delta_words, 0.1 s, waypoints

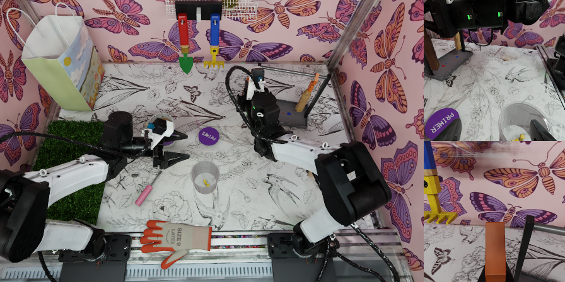R 126 632 548, -10 13 99, 99 -1 10, 10. L -69 669 343, 97 20 12, 14 -6 -99, 65. Camera 849, 1 88 48, 100 -2 0

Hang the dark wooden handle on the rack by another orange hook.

R right 51 down 10 away 4 tipaway 1 cw 6 tipleft 1 close 10 L right 17 down 28 away 23 tipnear 6 ccw 2 tipleft 10 open 7
